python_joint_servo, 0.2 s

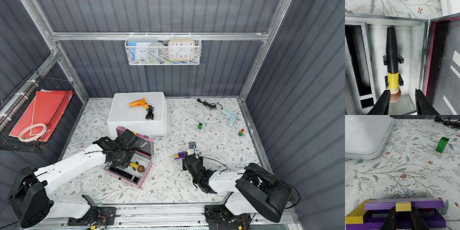R joints 46 78 13 29 32 23, 269 -147 55, 86 14 -49, 14 -99 -5, 18. L joints -39 78 54 -52 -13 -104, 231 161 100, 31 0 -95, 87 -40 29, 34. Camera -133 -60 867, 64 0 -77, -2 -100 -1
right.servo_j([0.808, 1.364, 0.230, 0.512, 0.552, 0.397])
right.gripper.move(0.018)
left.servo_j([-0.680, 1.364, 0.938, -0.910, -0.218, -1.809])
left.gripper.move(0.034)

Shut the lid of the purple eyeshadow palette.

right.servo_j([0.818, 1.396, 0.194, 0.397, 0.490, 0.426])
right.gripper.move(0.034)
left.gripper.move(0.033)
